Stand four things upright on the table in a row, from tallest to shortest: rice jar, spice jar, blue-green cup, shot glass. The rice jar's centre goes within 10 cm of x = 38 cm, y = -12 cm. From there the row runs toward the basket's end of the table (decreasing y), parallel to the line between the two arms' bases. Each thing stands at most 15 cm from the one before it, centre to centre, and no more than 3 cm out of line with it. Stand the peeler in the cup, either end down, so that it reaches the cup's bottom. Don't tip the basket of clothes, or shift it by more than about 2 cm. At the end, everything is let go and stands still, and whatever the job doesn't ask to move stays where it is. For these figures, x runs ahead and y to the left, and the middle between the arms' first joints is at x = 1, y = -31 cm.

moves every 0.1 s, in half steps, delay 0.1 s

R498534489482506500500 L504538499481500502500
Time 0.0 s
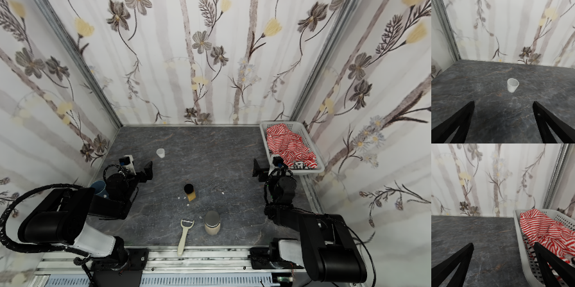C551 R559660358489506599599500511095 L410673361507520598599488495096

R494568480461512500500 L507574497461500502500
R472560467457508501500 L509574504452502504500
R455540460459504501500 L512554511454504506500
R452522457461502502500 L515530517456506507494
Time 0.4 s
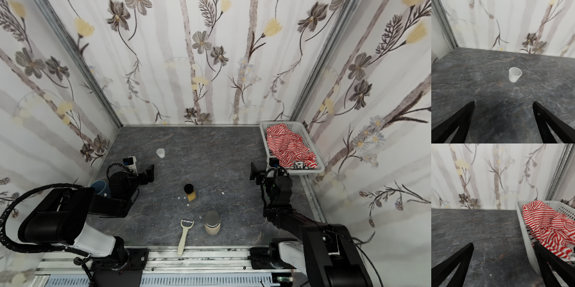C551 R555664355489518598599501511095 L410682360508535593599487497096

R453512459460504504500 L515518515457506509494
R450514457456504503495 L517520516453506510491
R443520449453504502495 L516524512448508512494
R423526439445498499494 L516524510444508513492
